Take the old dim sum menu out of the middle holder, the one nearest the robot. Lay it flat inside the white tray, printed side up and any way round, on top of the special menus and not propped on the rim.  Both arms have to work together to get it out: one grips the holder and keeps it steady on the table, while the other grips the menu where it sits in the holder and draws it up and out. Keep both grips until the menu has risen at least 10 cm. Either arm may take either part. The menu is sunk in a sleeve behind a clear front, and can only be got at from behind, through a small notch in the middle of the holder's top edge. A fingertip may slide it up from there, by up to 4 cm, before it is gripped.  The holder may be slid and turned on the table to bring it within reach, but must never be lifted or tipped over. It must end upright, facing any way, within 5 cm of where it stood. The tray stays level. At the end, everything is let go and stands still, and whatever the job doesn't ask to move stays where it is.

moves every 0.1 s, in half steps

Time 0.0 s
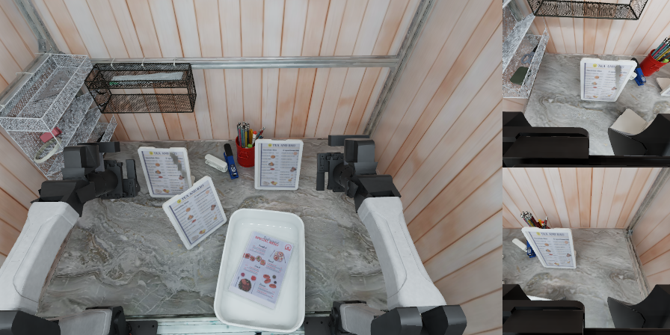C551 R558661366498565576600500503074 L409664361501569573600498501072

R490500499501494502500 L502502499500502500500
R483502500499490503500 L504504495501506497500
R461504500500476507500 L509506492501512494500
R440508497501464512500 L513512487501518494500
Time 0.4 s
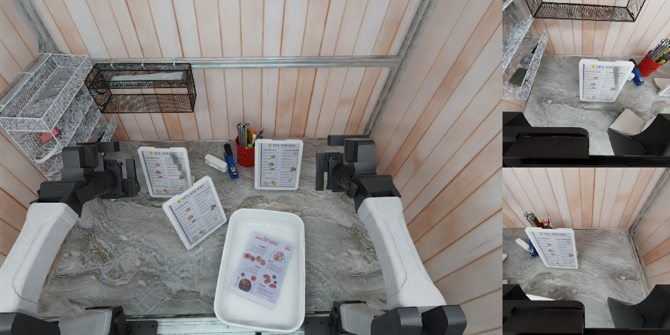C551 R556661366494564576600502507074 L410663361503567574600497499072

R421510498500452514500 L518522481499526491500
R412514494501444516500 L523536473498532489500
R406520493500442517500 L528546469494538487500
R404526490498440516500 L531548467494540487500
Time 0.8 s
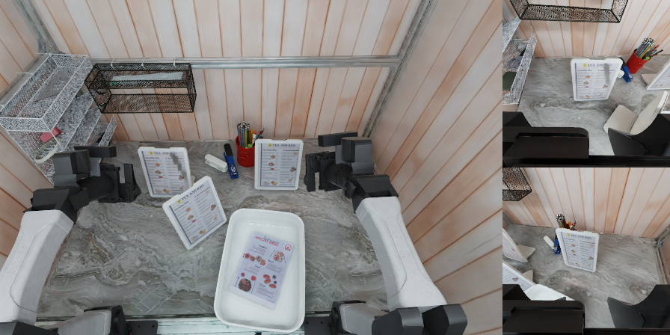C551 R545658367472560575595509529074 L412664358515565574599492487072

R403534488496438515495 L534544468496542486500
R403544488493438514495 L535542467497544485500
R406550489491438516500 L535540467497544485500
R406548489491438516500 L535540467497544485500
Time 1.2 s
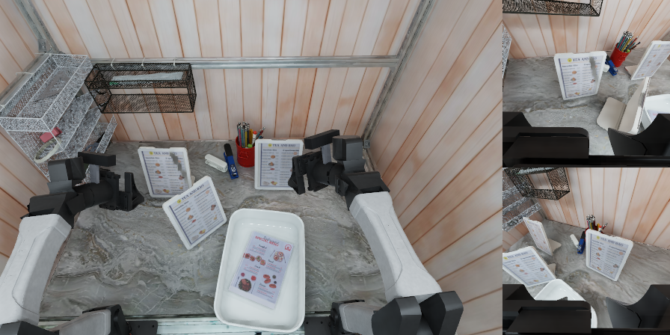C551 R532659366448556565583516554068 L415667355532563570594486469072

R407544488493440514500 L537542465497544485500
R406540486494440516500 L536542461497544485500
R408534485497440517500 L537544458496544483495
R410528488498440518500 L536544457496542483495
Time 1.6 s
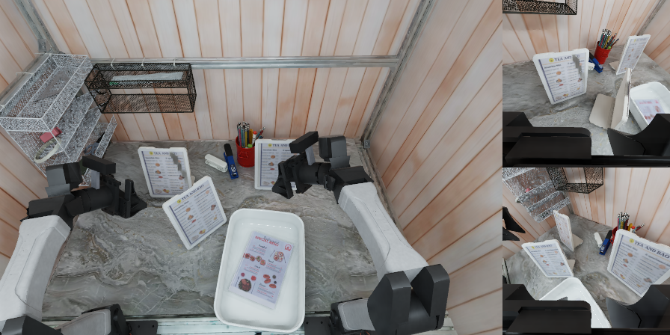C551 R519664364428552546564523573068 L418669353548558565586483452067

R411520490500440517500 L538546453493542483500
R411514493502440518500 L539550450490542482500
R410510491503440519496 L542554448488540482500
R412512487503440519500 L544562447487538480500
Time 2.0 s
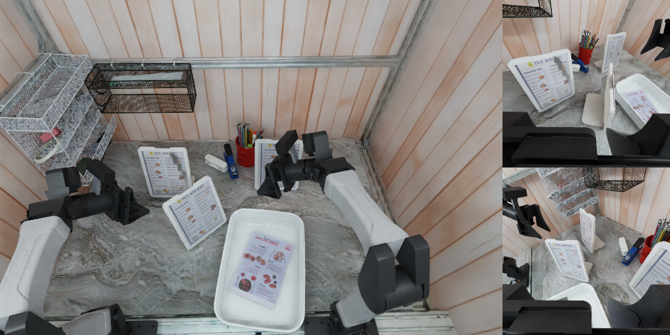C551 R506665364415546525540527587064 L422670349562553558575482436066

R416514487501442519495 L548570446485530481500
R425516485500446517500 L549570448486524483500
R442518481497456514500 L543560457487516485500
R454522475492464510500 L539544469497512488500
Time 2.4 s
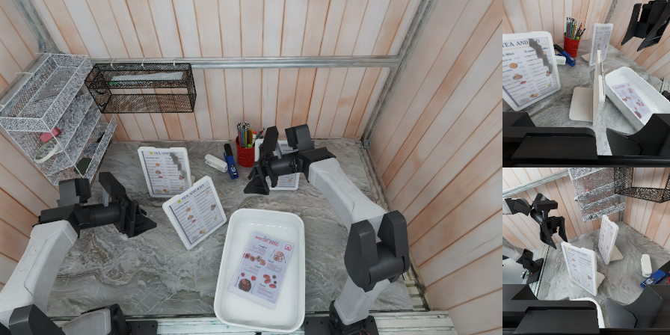C551 R495664365407537506516525595062 L427679343570552549567473431066

R463524474491468508500 L534528479502508492500
R468524478490472507500 L532524483502504492500
R472526480489476505500 L526524485499502491500
R475528478487478502500 L523528484494500492500
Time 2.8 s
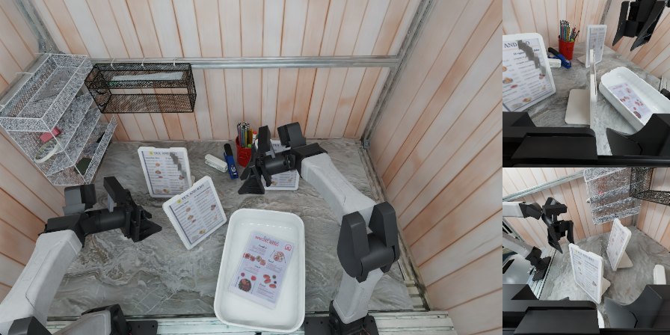C551 R490664364406534496504524597062 L431680342572548550565476428066

R481528479487484502500 L519526485493500493500
R482528481488484501500 L520526484493502493500
R484528480486484500500 L519528485493500493500
R481528482486482500500 L519532482493500493500
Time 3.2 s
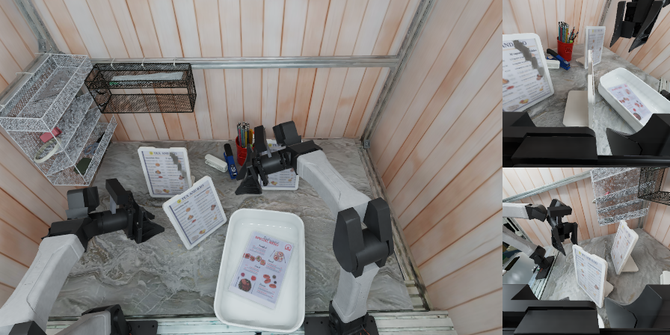C551 R488664364406532491498523597062 L432681342573546550565476428066

R486530483486486500500 L518530483491500494500
R491530480486490497500 L512524485492500496500
R497528481486494497500 L508522487491500497500
R498528482486494497500 L507522486491500497500
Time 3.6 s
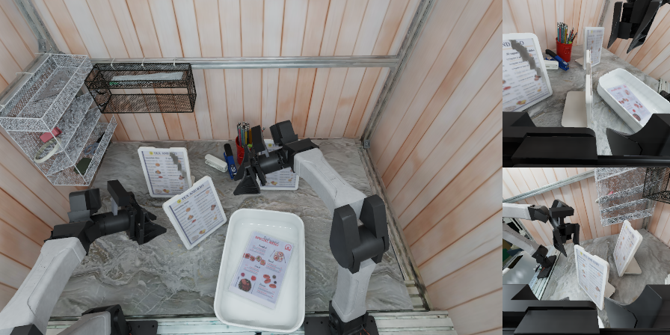C551 R487665364406531488495523597062 L433682342574545550565476428066

R498526482486494497500 L507524486491500497500
R498526482486494497500 L507524486491500497500
R497526485486494497500 L506524484489500498500
R497526485486496497500 L506526484489500498500
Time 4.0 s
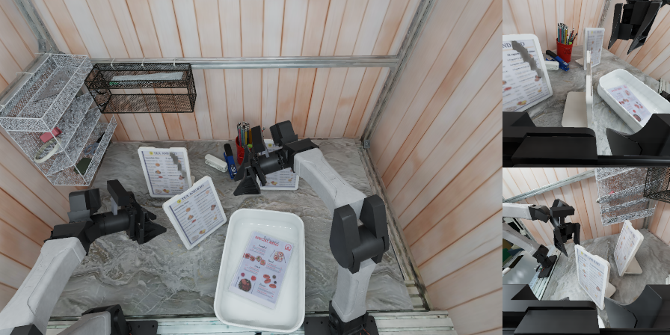C551 R487665363406531487495524597062 L433681342574545551565476428066

R497526485486496497500 L508526483489500498500
R496526486486496497500 L508526483489500498500
R497526488486496497500 L506526484489500498500
R496526486486496497500 L506526484489500498500
R497526488486496497500 L506528484489500498500
R497526488486496497500 L506528484489500498500
R496526486486496497500 L513532487491500494500
R496526486486496497500 L519538489493498493500
R497526488486496497500 L533550495498498487493
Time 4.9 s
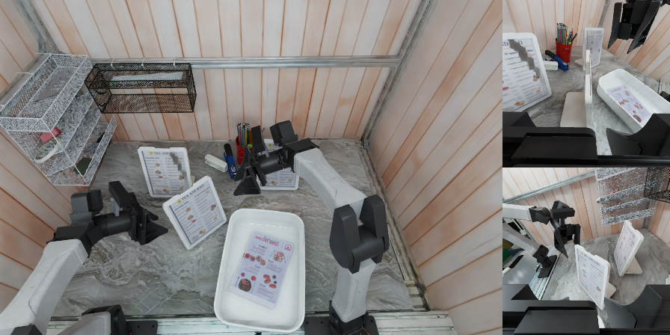C551 R487665363406531487495524597062 L435683342574543551564475427065

R498526487486496497500 L543554503503496483493
R496526486486496497500 L543550514505494482485
R496526486486496497500 L539538522508492483495
R496526486486496497500 L530526530508490487493
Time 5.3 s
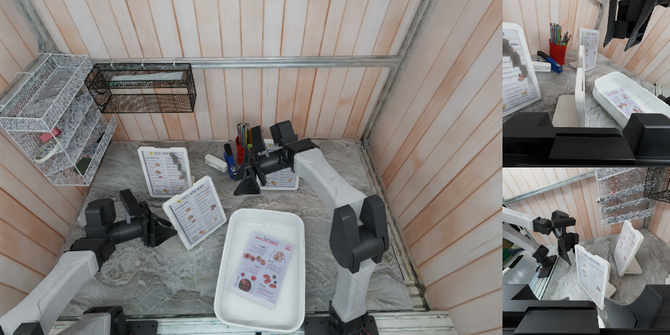C551 R487665363406531487495524597062 L442689342578535552561473426045

R496526486486496497500 L518524524503488491507
R497526488486496497500 L515528519498490494500
R498526487488496496500 L512530514497490495500
R501520490491498497500 L512536511493492497500
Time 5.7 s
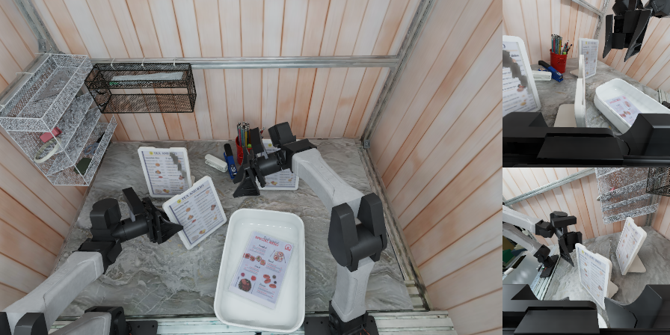C551 R486666362406532485494527596062 L445688346578529555561475425049

R502512492494498499500 L511540505491492497500
R500510493 L508540502489494498500
R500510493 L510540501489494498500
R501510494 L510542501489494498500
